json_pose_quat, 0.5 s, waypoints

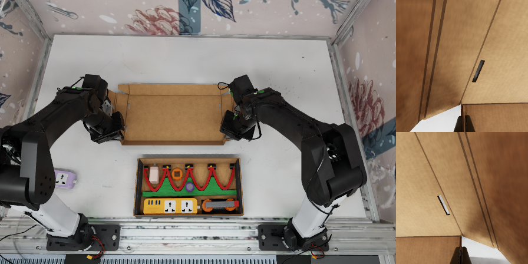R 312 -119 37, -1 29 -96, -32 -91 -27, 2. L 304 229 35, -3 -26 -97, 29 -93 24, 2. Camera -12 -4 847, 38 -2 -92, 0 -100 2
{"right": {"position": [0.312, -0.119, 0.037], "rotation": [0.145, -0.976, 0.158, 0.027], "gripper": 0.002}, "left": {"position": [0.304, 0.229, 0.035], "rotation": [0.126, 0.981, 0.146, -0.033], "gripper": 0.002}}

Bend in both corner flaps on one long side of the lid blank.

{"right": {"position": [0.310, -0.123, 0.038], "rotation": [0.139, -0.976, 0.166, 0.018], "gripper": 0.000}, "left": {"position": [0.311, 0.225, 0.038], "rotation": [0.136, 0.977, 0.163, -0.021], "gripper": 0.000}}
